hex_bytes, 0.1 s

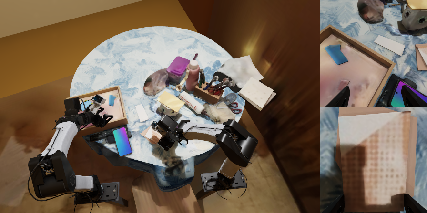R 8 916 373, -29 94 21, 57 -1 82, 84. L -300 794 471, 51 63 58, 77 -4 -63, 74. Camera 942, -2 84 54, 100 2 0

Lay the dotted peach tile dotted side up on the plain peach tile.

8018088207F982280289C80080080080080080039A
